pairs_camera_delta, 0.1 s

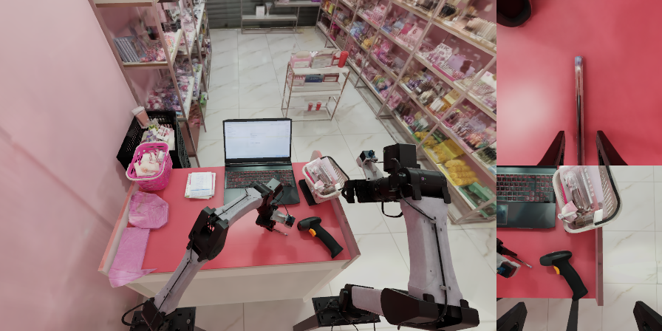R 352 86 680, -5 20 98, 100 -5 6, 95. L 102 264 926, 30 73 61, -43 67 -60, 30. Camera 901, -1 -65 -76

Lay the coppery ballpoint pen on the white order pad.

R: position x=+0 y=+0 z=+0 grip=+1 | L: position x=-2 y=+9 z=+9 rotation rx=-0.2 ry=-0.4 rz=+0.0 grip=+1
